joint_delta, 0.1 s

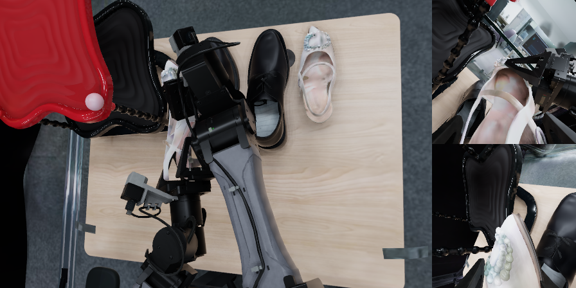R joints 22 116 107 -32 -35 22, 472 116 234, 35 76 -55, 40 -65 -65, 47. L joints -31 66 26 32 -42 -50, 348 106 230, 98 19 -10, 21 -70 68, 92. Camera 300 -199 867, 9 34 -94, 3 -94 -34

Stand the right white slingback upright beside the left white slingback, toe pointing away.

R500500500500500500457 L501500500500502501496
